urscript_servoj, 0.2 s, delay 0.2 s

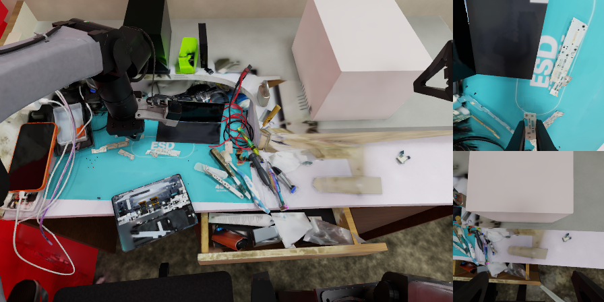R joints -13 77 100 -84 -6 -11, 277 -352 309, 48 1 -88, 0 -100 -1, 92. L joints -22 128 106 -69 0 65, 394 152 40, -3 2 -100, -100 -5 3, 13. Camera 62 -5 553, 47 -9 -88, -10 -99 5
servoj([-0.2283, 1.3361, 1.7393, -1.4704, -0.1033, -0.1977]) # right
rq_move(0) # right
servoj([-0.3868, 2.2332, 1.8464, -1.2074, 0.0069, 1.1293]) # left
rq_move(218) # left

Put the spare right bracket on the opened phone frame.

servoj([-0.3972, 2.1994, 1.8338, -1.2148, 0.0141, 1.1034]) # left
rq_move(225) # left
